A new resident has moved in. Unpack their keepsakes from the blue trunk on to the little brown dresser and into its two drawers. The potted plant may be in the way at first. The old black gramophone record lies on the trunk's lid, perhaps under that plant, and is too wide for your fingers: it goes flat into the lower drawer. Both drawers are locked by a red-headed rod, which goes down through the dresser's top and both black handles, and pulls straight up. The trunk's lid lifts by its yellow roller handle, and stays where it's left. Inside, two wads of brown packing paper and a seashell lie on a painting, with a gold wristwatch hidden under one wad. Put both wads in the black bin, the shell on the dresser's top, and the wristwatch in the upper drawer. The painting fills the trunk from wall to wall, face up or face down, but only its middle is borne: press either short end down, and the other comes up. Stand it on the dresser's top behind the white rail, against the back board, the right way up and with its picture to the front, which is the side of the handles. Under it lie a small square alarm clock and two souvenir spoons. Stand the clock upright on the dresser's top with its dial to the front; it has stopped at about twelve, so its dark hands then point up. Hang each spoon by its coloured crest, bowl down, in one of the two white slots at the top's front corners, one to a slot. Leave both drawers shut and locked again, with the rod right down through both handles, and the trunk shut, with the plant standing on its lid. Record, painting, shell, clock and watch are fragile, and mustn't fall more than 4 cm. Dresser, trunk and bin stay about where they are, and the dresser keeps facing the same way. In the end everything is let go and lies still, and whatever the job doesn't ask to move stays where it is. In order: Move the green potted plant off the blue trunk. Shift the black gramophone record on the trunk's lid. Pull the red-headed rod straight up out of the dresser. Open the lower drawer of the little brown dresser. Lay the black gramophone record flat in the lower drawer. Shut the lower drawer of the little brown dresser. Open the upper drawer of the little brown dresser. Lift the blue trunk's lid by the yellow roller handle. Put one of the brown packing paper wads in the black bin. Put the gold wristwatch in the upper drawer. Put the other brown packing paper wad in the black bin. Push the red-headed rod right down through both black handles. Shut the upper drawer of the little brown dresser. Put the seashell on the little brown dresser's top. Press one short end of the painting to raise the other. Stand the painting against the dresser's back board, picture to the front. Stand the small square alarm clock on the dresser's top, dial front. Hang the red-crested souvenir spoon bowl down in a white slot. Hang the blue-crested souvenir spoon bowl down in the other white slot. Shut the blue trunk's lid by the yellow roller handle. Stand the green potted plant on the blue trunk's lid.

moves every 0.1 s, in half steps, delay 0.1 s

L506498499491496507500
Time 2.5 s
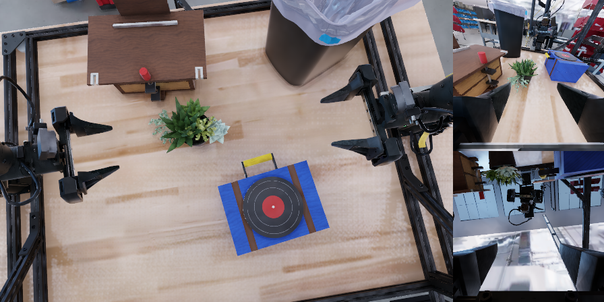C580 R549626286401503486513489401080 L448642278593530522527487405080

L513496496482490514500
L526502489472480524500
L532512486469474534500
L537522481477464537500
L538534477486458538500
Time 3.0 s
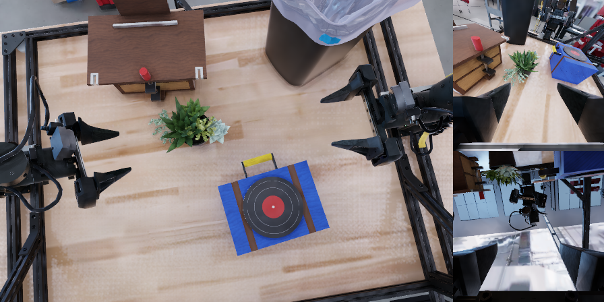C580 R549626286401503486513489402080 L454644275578556528547478415080

L535536479504452529500
L535534483517450523500
L538530487531452510500
L546524492538452499500
L553528499544458488500
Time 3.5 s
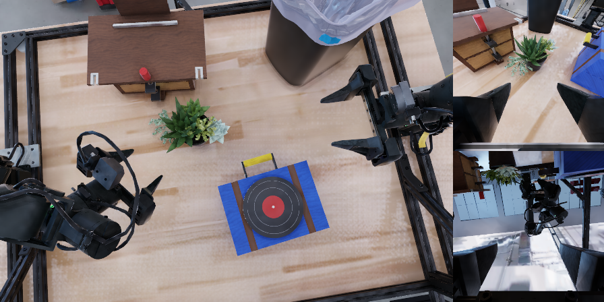C580 R549626286401503486513489402080 L464653271549558565580500440080

L558532504545462480500
L557540510542470478500
L552544515535474479500
L536540517525482483500
L528534516516488486500
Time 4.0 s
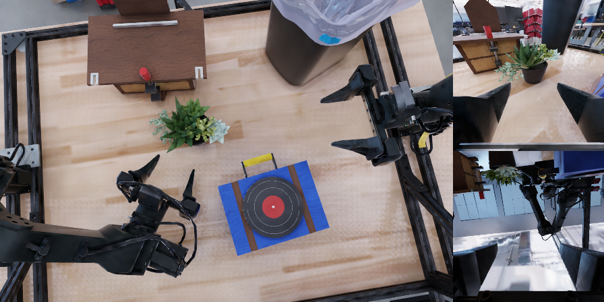C580 R549626286401503486513489402080 L476663274535525590593501464080

L513520508509496495500
L506506503
hold
hold
hold
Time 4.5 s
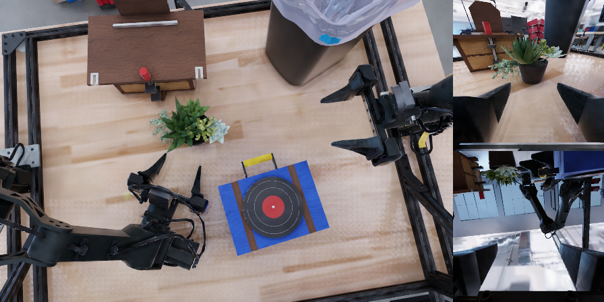C580 R549626286401503486513489402080 L478666275534521592594500466080

hold
L503504506
L506506513
L507510519
L509510519
L507510519
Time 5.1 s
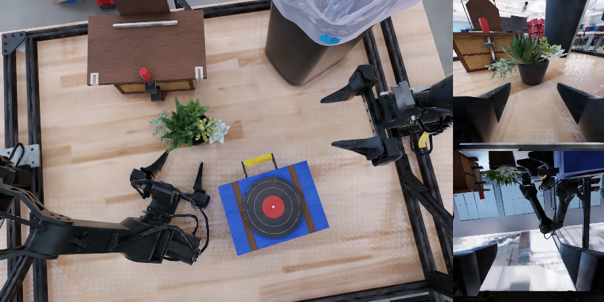C580 R549626286401503486513489402080 L479667278534521592594500465080

L507510521
L507508519
L507506519
L507504521
L507504519
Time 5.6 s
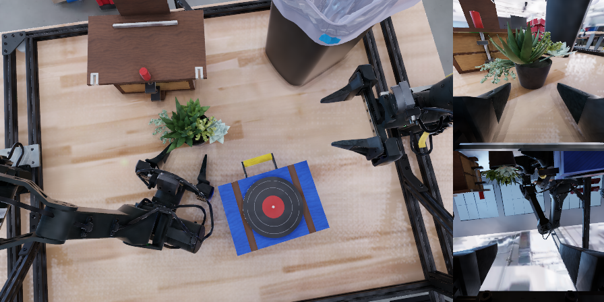C580 R549626286401503486513489402080 L481669283534521592594500465080

L507504521
L505504523
L507502521
L507502519
L506502515
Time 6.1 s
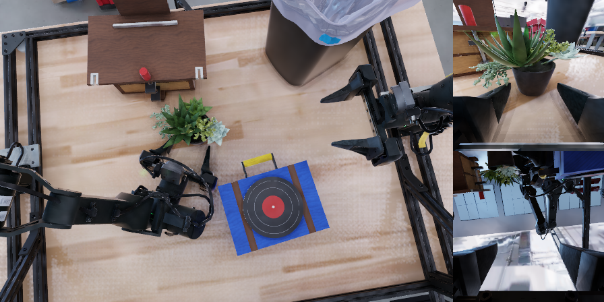C580 R549626286401503486513489402080 L483669289534521592594500465080

L504502517
L504502515
L504502517
L506502515
L506502517
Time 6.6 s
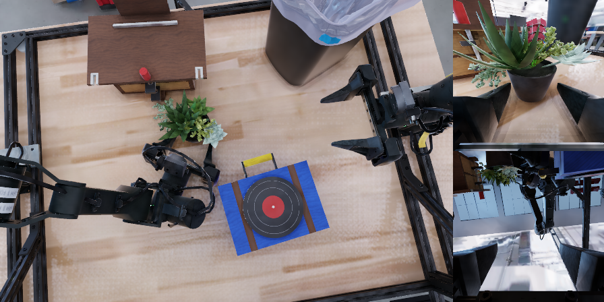C580 R549626286401503486513489402080 L485669292534521592594500465080

L508502517
L508500517
L505500511
L501500504
hold
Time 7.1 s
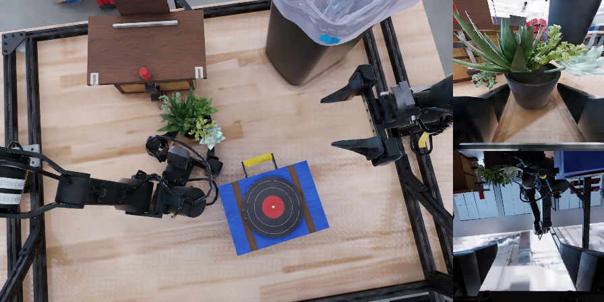C580 R549626286401503486513489402080 L486669296534521592594500465080

hold
L499502504
L501502508
L500502512
L500502512
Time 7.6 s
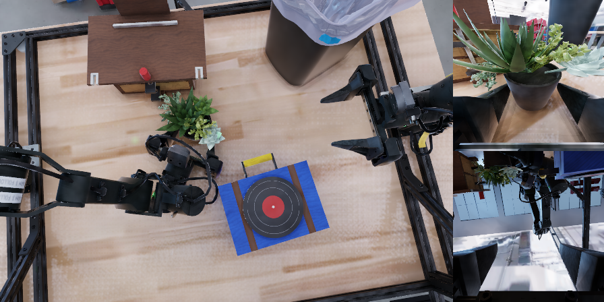C580 R549626286401503486513489402080 L486669297535521592594500465080

L499502508500498500492
L500502502500498500492
L500500500500500500484
L500500500500500500484
L502500498500500500484
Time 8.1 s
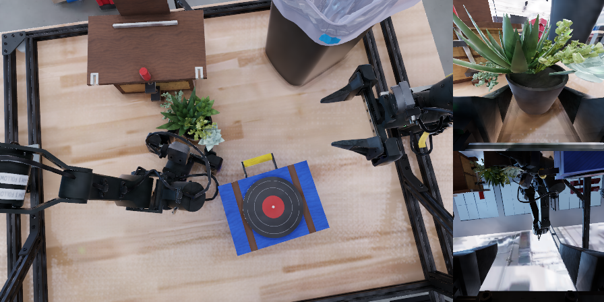C580 R549626286401503486513489402080 L486670298534521592594500465067

L502500498500500500484
L500500498500500500484
L498500500500500500492
L500500500500500500492
L494484497500500500492
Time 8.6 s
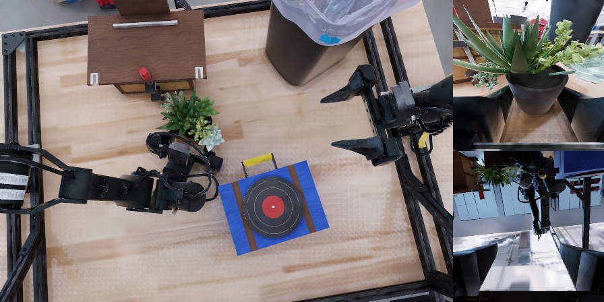C580 R549626286401503486513489402080 L486670298534521592594500466064

L491466491
L491456489
L491458491
L492478497
L496492499
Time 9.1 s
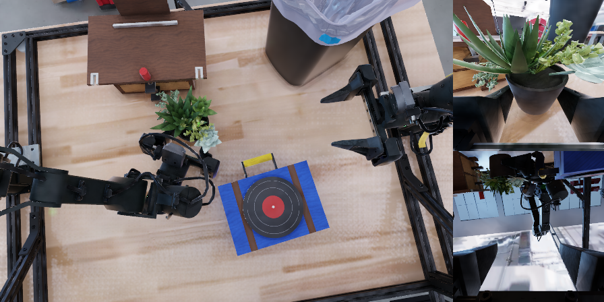C580 R549626286401503486513489402080 L484662296534521592594501465064

hold
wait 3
R496506485499496490492 L495490475500512500490
R494512473501492480492 L491484450500526500490
R489516452502490470481 L487478419500544500490
R484524439505488462485 L485476403500556500490
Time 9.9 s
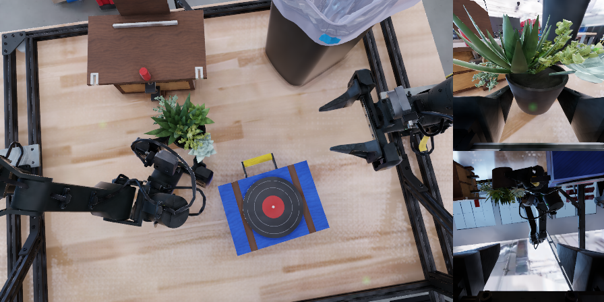C580 R548629281403516481517488402067 L482660287548521585587500450064

R483534421512486459475 L486478401502562500490
R484540411518486458482 L487480405500564500490
R491546410521486465486 L488482413500562500490
R493546418522490471495 L488486415500562500490
R499536437519492480500 L489488420502562498490
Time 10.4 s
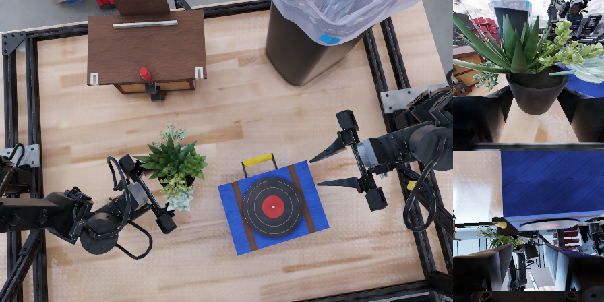C580 R545640260417551477525497403039 L479655263585521547549500413064

R500526454514494488500 L489490422502562498490
R501514480507498495500 L488492426500564500490
R501504492 L488494428500564500490
L488496430500564498490
L485498431502564498490
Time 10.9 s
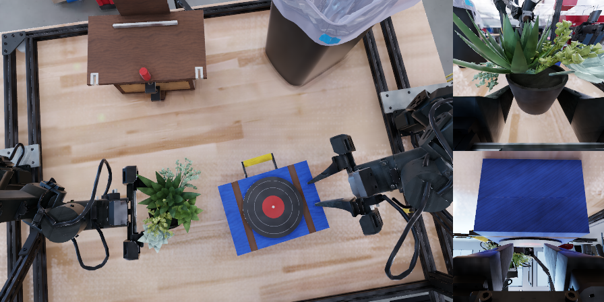C580 R545643254420556478528502404039 L476654245598521496496500400064

L483502435502562498490
L481504435502562500490
L481506435500564500490
L479508434500564498490
L477508434500562498490
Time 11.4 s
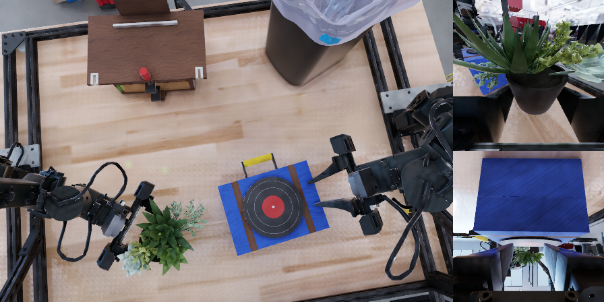C580 R545643254420556478528502404039 L471655229581521446445499417064

L475510436500562498490
L471512435502564500490
L467516435502564500490
L463516430500564498490
L461516430500562498490
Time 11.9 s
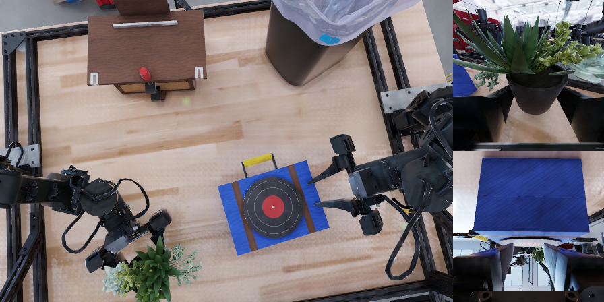C580 R545643254420556478528502404039 L464658212542521412410499457064

L462520438500554500490
L463524444500548500490
L478532467500528498490
L490538484498512498490
L498534498
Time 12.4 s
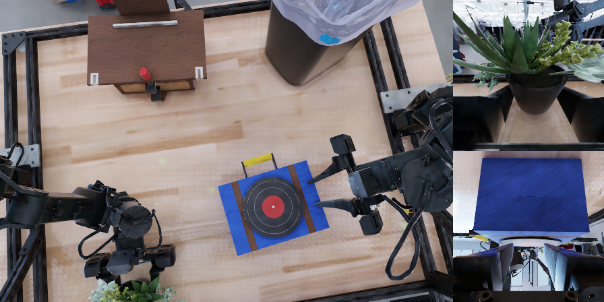C580 R545643254420556478528502404039 L456666201511521403401500489064

L500526500
L500514500500502502516
L500502500500502500516
L502498500500500498512
hold
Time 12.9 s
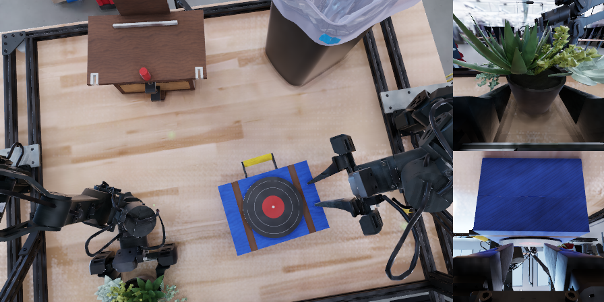C580 R545643254420556478528502404039 L456669201510520403401499489078

hold
hold
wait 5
R488512496 L497494524
R481522489498498500500 L493490548
R485522492 L492488555
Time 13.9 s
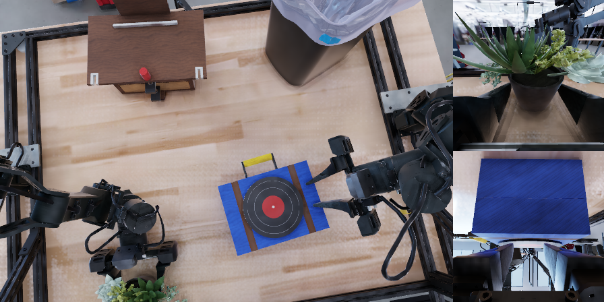C580 R543645253420556478528501404039 L456668205511520403401500489079

R493520495 L492488553
R486512496 L494490546
R481512493 L494490540
R475510492 L497492536500500502500
R471508492 L499492536500498502500
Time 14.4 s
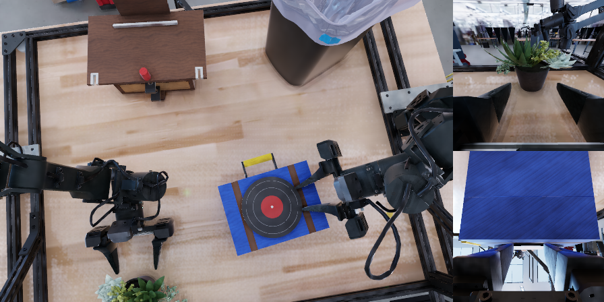C580 R540646252419554476528500404039 L455665217511520403401499489079

R500500500500500500500 L500500500500500500500
R500500500 L500500500500500500500
R508504501
R508506501 L501500510
R508508503
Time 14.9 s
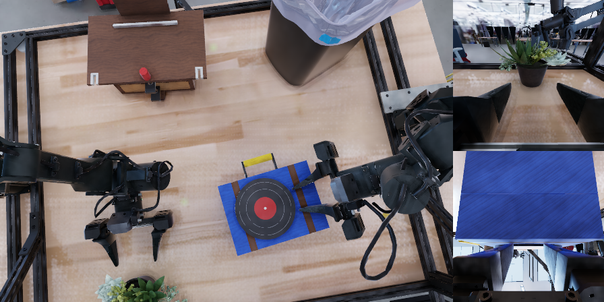C580 R539646252419554477528500404039 L454665219511520403401499488079

R504506501
R504508503
R502508502
R498512502503498494500 L504496517501488504500
R492514501503498494500 L507494535505474509500
R482512496 L510492556508456515495
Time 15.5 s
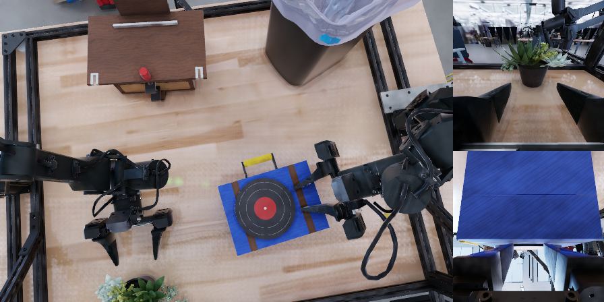C580 R538646252419554476528500404039 L455664222519522404402496480079

R477510493 L513490568509446519495
R473506492 L512490574507438519492
R473506494 L513490577507434519494
R473506492 L512490572506432517492
R475508492 L512490572506430515495
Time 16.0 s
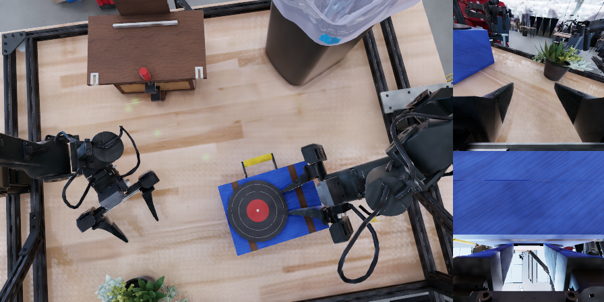C580 R532646250419554477528500404039 L459662240560535428427485433068

R500500500500500500500 L500500500500500500500
R500500500500500500500 L500500500500500500500
R504508501 L499494504
R498510502 L500500514501486504500
R502510502
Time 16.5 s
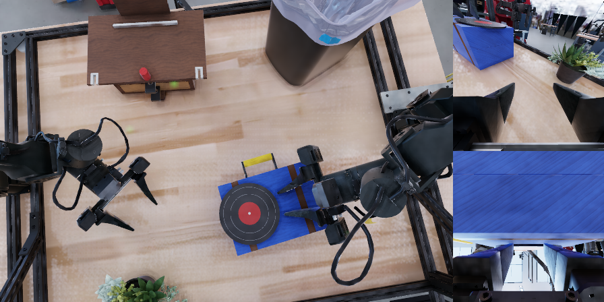C580 R531646250419554476528500404039 L459661243567537436436485424066

R502508500
R504508501
R502508502
R498510498 L502500514500486502500
R497512494 L502500527499472506500
R493512491503500496500 L504500543501454510494
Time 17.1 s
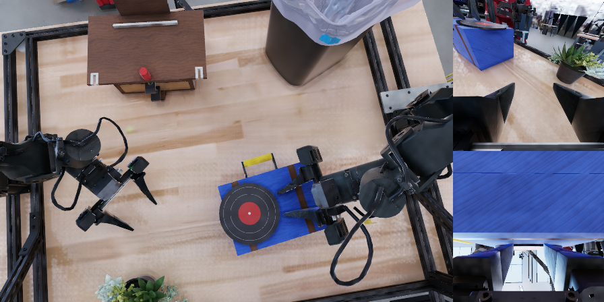C580 R530646249419554477528500404039 L459661246572538442443484420066

R487510492 L505500553502444512494
R481510493 L502500559500436512493
R479510493 L502500561500432512500
R500500500500500500500 L500500500500500500500
R500500500 L500500500500500500500
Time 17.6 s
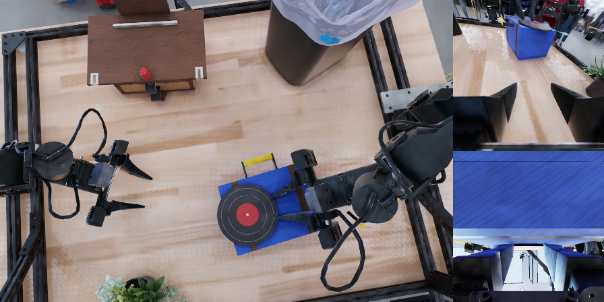C580 R527646248419554477528500404039 L460662258585547477484482403057

R512508502 L500496502
R506508503 L500502512499486504500
R517510508 L497502504
R514508504
R508506501
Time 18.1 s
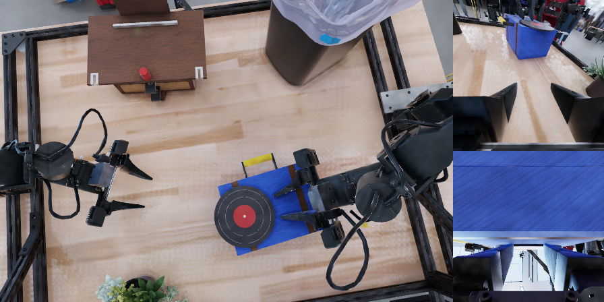C580 R530646248419553477528500404039 L460661257586546476482482403057

R502506502
R502508500
R498508502 L501502510500486502500
R494510503501500496500 L499502522499472504500
R488512500 L499502538501454506495
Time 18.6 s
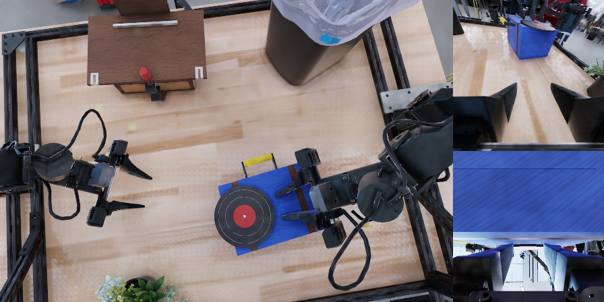C580 R529646248419554477528500404039 L460661258587547483491482402057

R484512500 L500502546501446508495
R500500500500500500500 L500500500500500500500
R500500500500500500500 L500500500500500500500
R505490495
R508498499 L500500512500488502500
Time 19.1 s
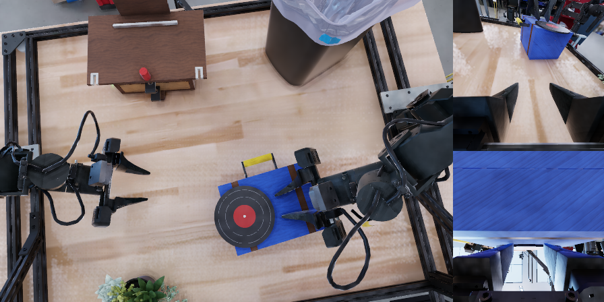C580 R530646248419554476529501404039 L460662263586550500510483402053

R504500501 L501498504
hold
hold
hold
R490500499 L500500512500486502500
R480498497 L499500522502472502500
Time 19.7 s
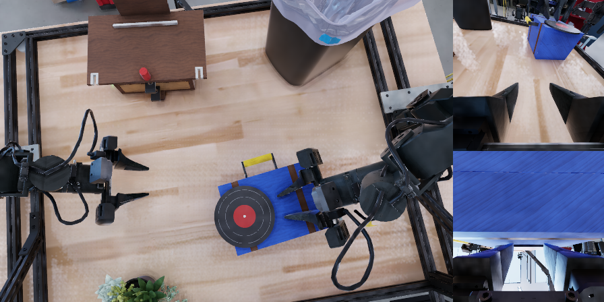C580 R530646248420554476529500404039 L460661263587550501511483402053

R476498497 L497502538501454506500
R476500499 L498502546501446508500
R474498496 L497502552501438508494
R474498496500502500500 L496500556501434508494
R484498498 L494502558501430508494
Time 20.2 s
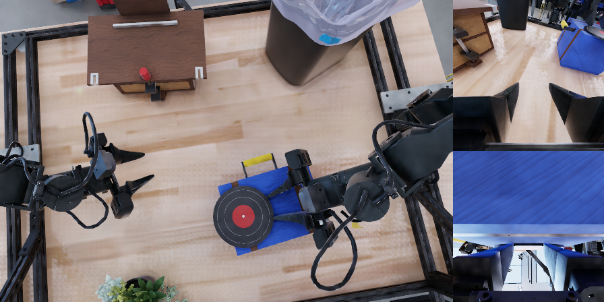C580 R524646248420554476528500404039 L459662275573555541556487418048

R494498497 L494502558501430508500
L494500556503432510495
L494500556503432510500
L492500553501434508500
L493500551501436508500
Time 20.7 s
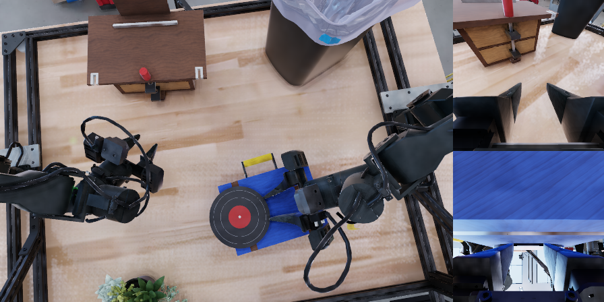C580 R524646247420555477528500404039 L458662289532559574593494464042

L493502548501442508500
L496500542501448508500
L496500532501460506500
L497500522501470504500
L496502512500486502500
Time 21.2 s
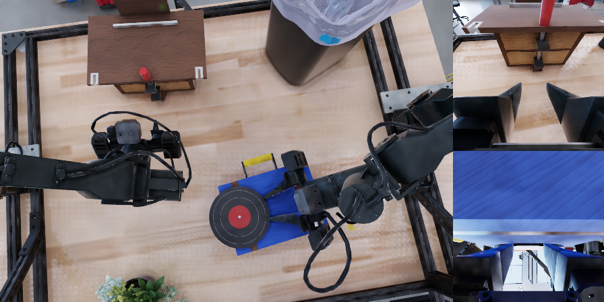C580 R524646247419555477528500404039 L457662298496559581600500504042

L497500506
hold
hold
hold
hold
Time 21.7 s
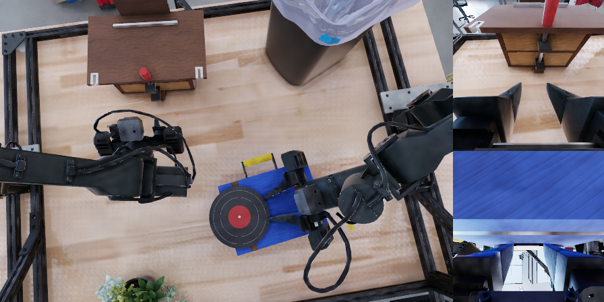C580 R524646247419555477528500404039 L457662298495559581600500506042

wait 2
R503482506
R506464513
R490464531499506504500
R472472544499508506500
R446484571499514508500
R429490585499516508500
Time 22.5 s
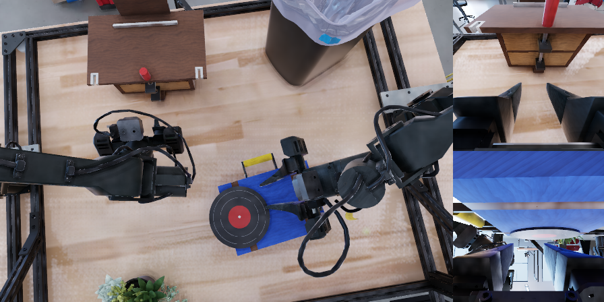C580 R519640257417553481522501403039 L457662298495559581600500506042

R420494594501518508500
R416492595501518510500
R415492599501520510500
R415492599499520510500
R415490599499520510500
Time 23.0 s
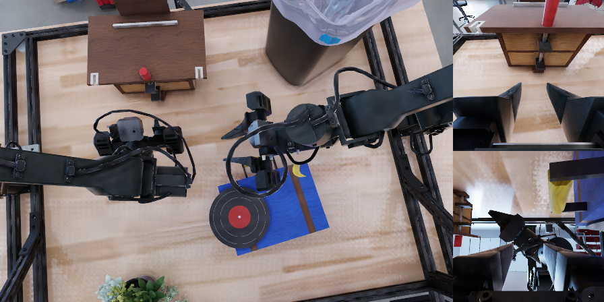C580 R498640281411546496505501400039 L457662298495559581600500506042

R415492599501520510500
R417492599501520510495
R417492599499518510495
R425490588499516508500
R432490581499516508500
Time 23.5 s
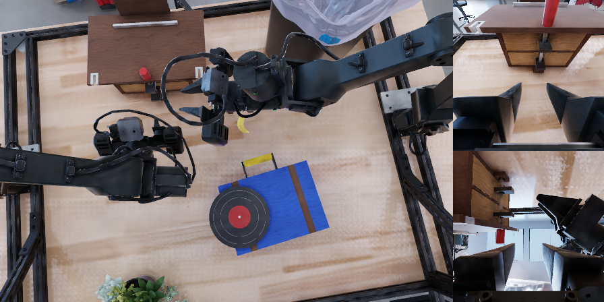C580 R477639306409540511488500401034 L457662298495559581600500506042

R449494558501512506500
R461496545499508504500
R481496524
R493496507
hold
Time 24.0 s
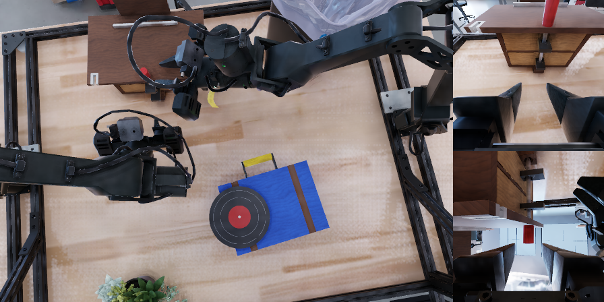C580 R469638315409537517482500402034 L457662298495559581600500506042

hold
hold
hold
R486504502
R471508506
R463512505
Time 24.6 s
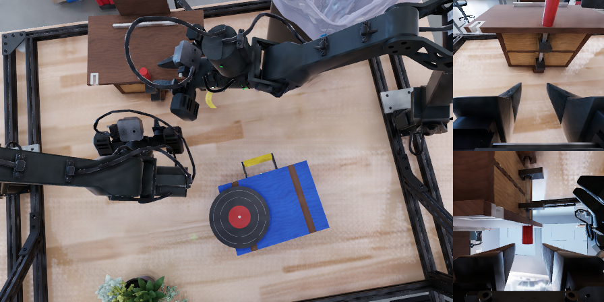C580 R466639315409537516482500402034 L457662298495559581600500506042

R463512505
R467512507
R469512508
R481506503500500500491
R494504499500500500491
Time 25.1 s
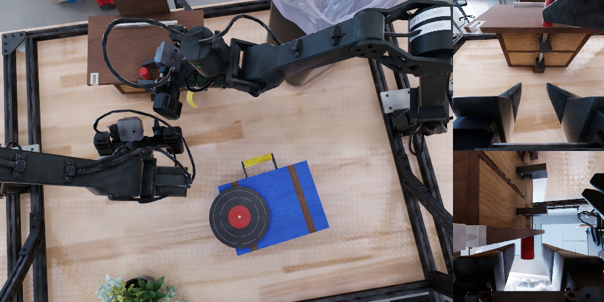C580 R459642317409537516482500402031 L457662298495559581600500506042

R500500500502500500482
R500500502502500500483
R500502498500500500486
R500500498500500500491
R500500500500500500493
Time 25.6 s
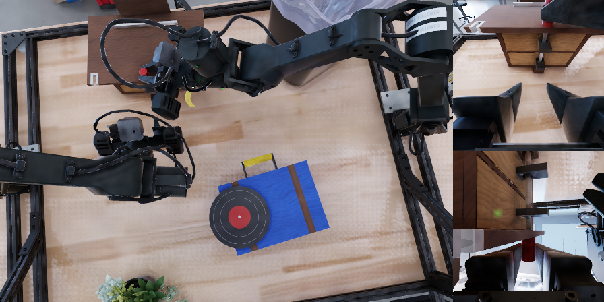C580 R459642317409537516482500402017 L457662298495559581600500506042

R500500500500500500493
R500478498
R502452500
R502432500 L507502519
R502426500 L515506538
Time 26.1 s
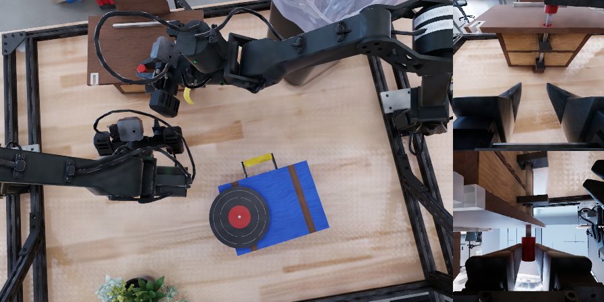C580 R459635317409537517482500402017 L456662299494559581600500507042

R502424500 L519508551
R502426500 L520508555502500498500
R502434500 L511514550
R502446500 L506516543
R502470500 L499520534
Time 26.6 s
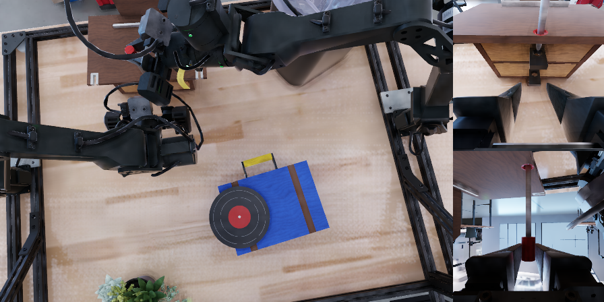C580 R459619317409537517482500402017 L460665312495558581600499507042

R500488502 L498520530
L498514516500500502491
L501504504500500500491
L502500498500502500482
L500500500500500502482
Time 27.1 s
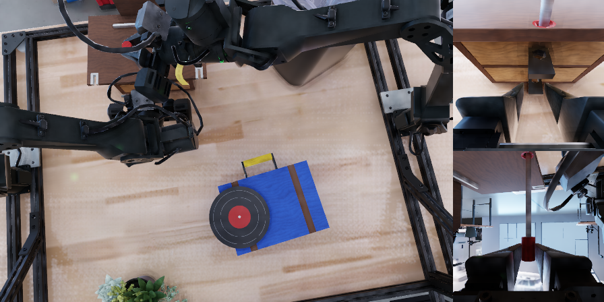C580 R459617317409537517482500402017 L460668315495558581600500506030

L498500500500500500482
L498500500500500500488
L498500500500500500491
L500500500500500500491
hold
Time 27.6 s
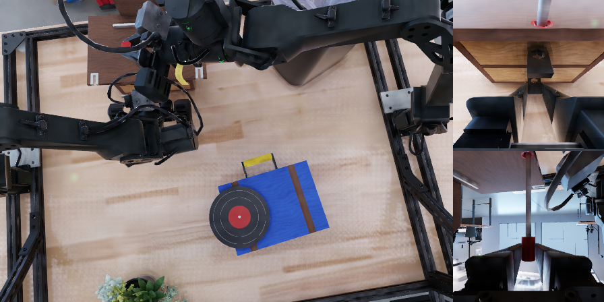C580 R459617317409537517482500402017 L460668315495559581600500506022

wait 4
L503502478494500501490
L504502456488500500490
L507502436482500497490
L506502428480502497490
L506502426478502499490
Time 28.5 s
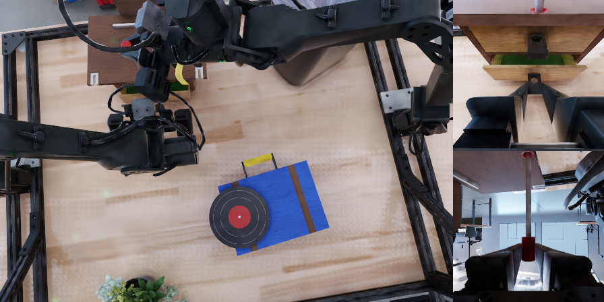C580 R459617317409537517482500402017 L461668305496566575600500506022

L506502426478500499490
L506502426480500497490
L506502426480500497490
L504502442482500499490
L504502454486500498490
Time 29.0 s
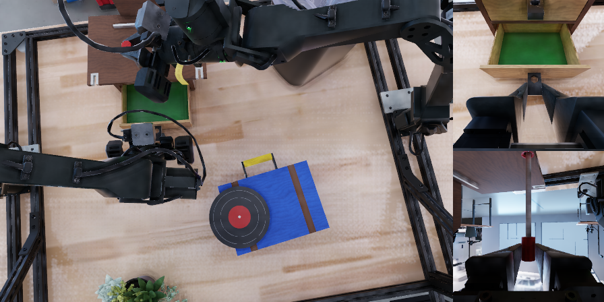C580 R459617317409537517482500402017 L462668288496578563600500506022

L502500468490500499490
L502500472492500499490
L502502486496500499520
L503500494498502500520
L502500498498500500515
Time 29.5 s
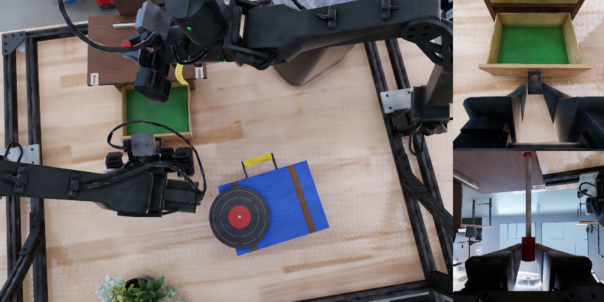C580 R459617317409537517482500402017 L462669283496581559600500507038

hold
hold
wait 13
L500480486502504500500
L502460474
L505460477506514503500
